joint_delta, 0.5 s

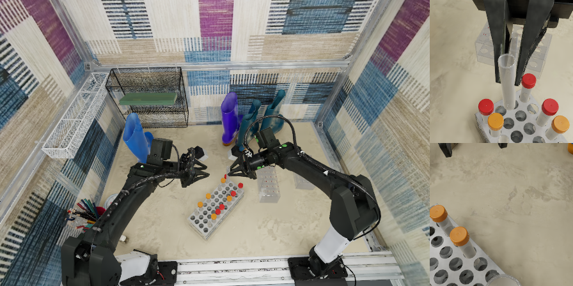R joints 26 98 76 -35 -55 -48, 302 -5 199, -8 87 -49, 100 5 -7, 14. L joints -17 74 62 -34 47 38, 282 92 246, 23 -84 -49, -96 -27 1, 29. Camera -107 58 887, 63 -1 -78, -3 -100 -1

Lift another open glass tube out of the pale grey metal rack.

R436315282687581647496 L503309302576431401501
